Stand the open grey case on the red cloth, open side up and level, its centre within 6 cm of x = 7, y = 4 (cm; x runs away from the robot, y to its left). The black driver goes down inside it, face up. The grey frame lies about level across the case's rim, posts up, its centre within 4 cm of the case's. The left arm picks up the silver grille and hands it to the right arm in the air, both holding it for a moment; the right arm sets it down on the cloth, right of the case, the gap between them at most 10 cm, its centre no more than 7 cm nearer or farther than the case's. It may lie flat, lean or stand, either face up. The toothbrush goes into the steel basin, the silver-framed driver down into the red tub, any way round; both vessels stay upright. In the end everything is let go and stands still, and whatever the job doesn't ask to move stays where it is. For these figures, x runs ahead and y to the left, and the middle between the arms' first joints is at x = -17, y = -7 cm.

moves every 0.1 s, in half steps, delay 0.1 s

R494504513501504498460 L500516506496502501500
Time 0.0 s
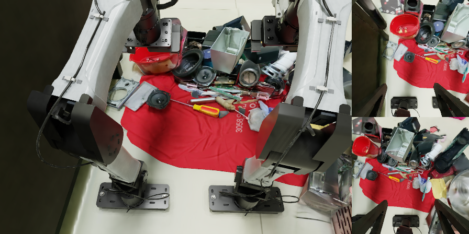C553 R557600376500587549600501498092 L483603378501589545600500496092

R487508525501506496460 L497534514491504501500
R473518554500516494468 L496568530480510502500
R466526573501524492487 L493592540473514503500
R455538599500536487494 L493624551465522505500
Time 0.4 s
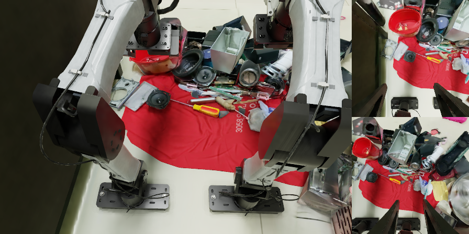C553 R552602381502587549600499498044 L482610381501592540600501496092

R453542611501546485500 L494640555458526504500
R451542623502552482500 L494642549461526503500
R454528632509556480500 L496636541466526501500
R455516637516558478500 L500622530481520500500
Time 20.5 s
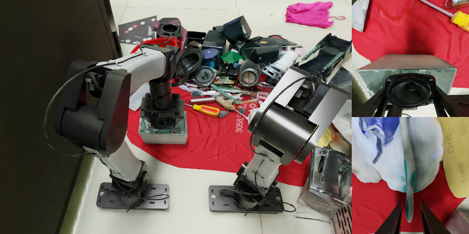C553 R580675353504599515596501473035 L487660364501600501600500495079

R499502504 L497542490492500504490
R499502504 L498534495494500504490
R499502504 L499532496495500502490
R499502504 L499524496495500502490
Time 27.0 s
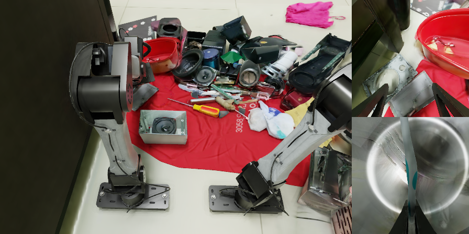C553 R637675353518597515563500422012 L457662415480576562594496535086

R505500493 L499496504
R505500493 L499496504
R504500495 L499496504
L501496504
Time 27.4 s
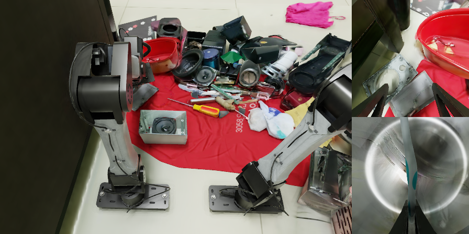C553 R638675352518597515562500422012 L456663415480576562594496535086

L501496504
L501496504
L501496504
L501496504
L501496504
L501496504
L501494504
L501494503
L501494503
R502498501500500500529 L501496503502500501460
R502498501500500500529 L501496503502500501460
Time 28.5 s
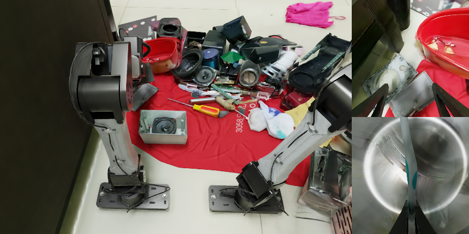C553 R638675352517597514562500422016 L456663415480576562594496535076

R502498501500500500521 L499496502500500500465
L500498500500500500483
L502496501500500500492
L500498500
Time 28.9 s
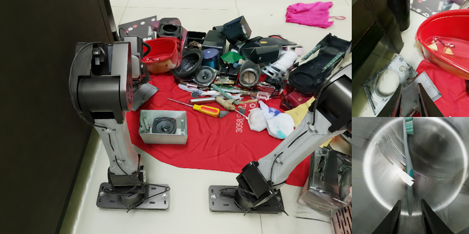C553 R638675352517597514562501422040 L456662416480575563594496535030

R502496501
R504496501
R503480503 L497508509
R504464501 L493520519
R505426504 L491530526
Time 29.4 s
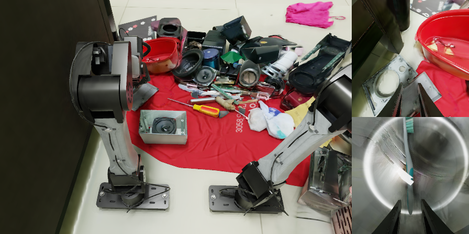C553 R637674351516598514562501422040 L456663417480575563594496535030

R509394505502500494500 L489532526
R516356508504500489500 L491528526
R520328509505500485500 L491526526
R508320513508500484500 L494522523
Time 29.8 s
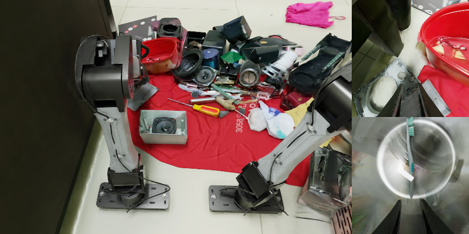C553 R636662351510599511562503422040 L454669421479575562593496535030

R494324513508500484500 L493522521
R446354521510478484500 L495512513
R405380530512456483500 L497504508
R363412541513438486500
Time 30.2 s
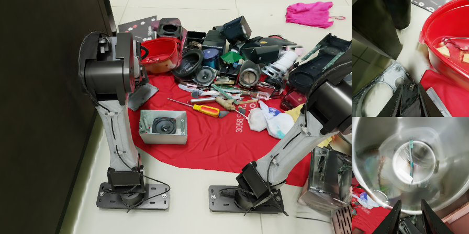C553 R633638351514598513564501423040 L453672424480576562594497535030

R334442544513428492500 L501498504
R326468543511426498500 L499498502
R327478541511428498500
R343480536511434498500
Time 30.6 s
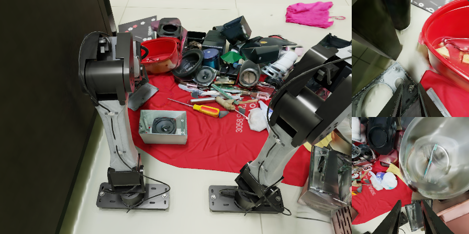C553 R609627357514596522586500449040 L453672424480576562594496535030

R356480530511440500500
R381486524508450501500
R398492519508458503500
R421498513506470502500
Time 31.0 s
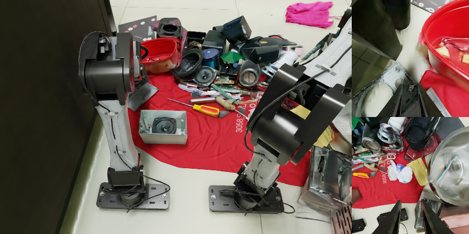C553 R589624362509595529597499475040 L453672424480576562594496535030

R438500508506476502500
R457502502505484504500
R468502500503490503500
R475504500502492505500
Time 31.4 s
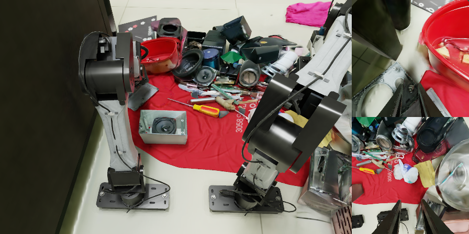C553 R583623364507595531599498484040 L453672424480576562594496535030

R475504498502492505500
R477504498503492503500
R477504498503492503500
R477504498503492503500
R477504498503492503500
R477504498503492503500
R477502498503492503500
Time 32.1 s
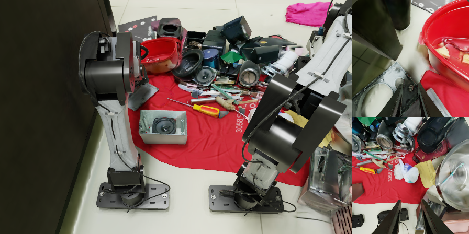C553 R582623364506595531599499485040 L453672424480576562594496535030

R483500500503494503500
R489500500
R491502501
R492502499
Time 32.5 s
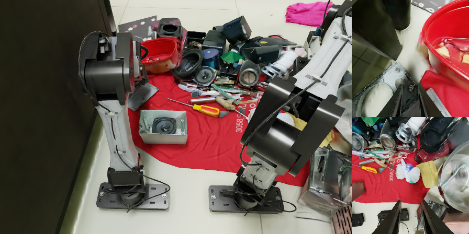C553 R580623363505595532599500486040 L453672424480576562594496535030

R494502500
R494502500
R494502500
R494502500
R494502500
R494502500
R494502500
R496500499
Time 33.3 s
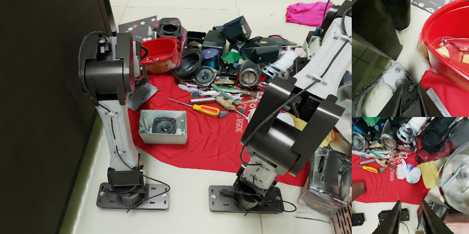C553 R580623364504595532599500487040 L453672424480576562594496535030

hold
hold
hold
L500500500500502500470
L500500500500502500470
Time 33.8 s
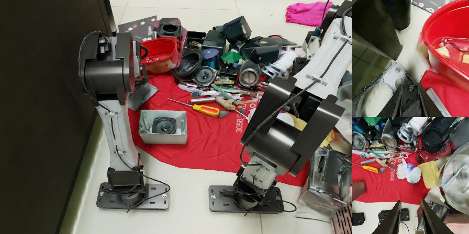C553 R580623364503595532599501488040 L453672424480575562594496535019

L500500500500502500492
L500500500500500500493
L500500500500500500493
L500500500500500500493
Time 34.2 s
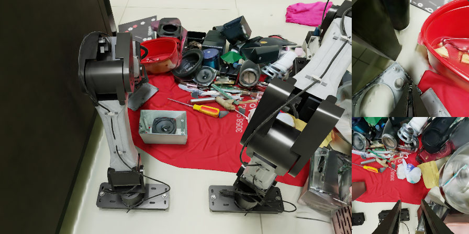C553 R579623364504594533599501488040 L454672424481576563594496534008

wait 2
L504486495
L510472491
L521456482
L531442477
L551438469506498500493
L563446458506498500493
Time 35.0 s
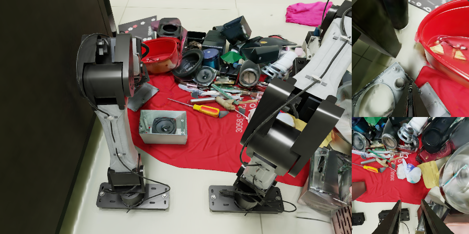C553 R579623363503595533599501488040 L456668422482577561594496533008

L566456445
L559466434499492502493
L548450434501482503493
L539432435502472505493
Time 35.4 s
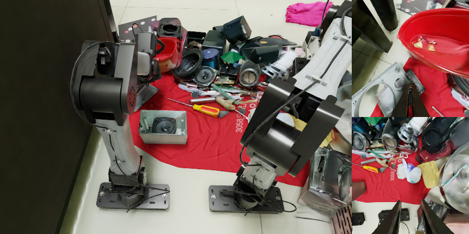C553 R579623363503595533599501488040 L468659415483576563595496530008

L531412437506462506493
L527390448514456507493
L536392439523450508493
L546410423525444509493
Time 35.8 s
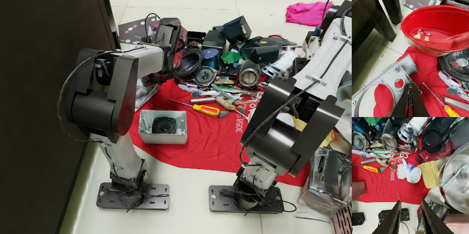C553 R579623363503595533599501488040 L477649403473579556591502540008

L553446408525444509493
L555466409530442506493
L548490423530446504493
L540508440531452502493
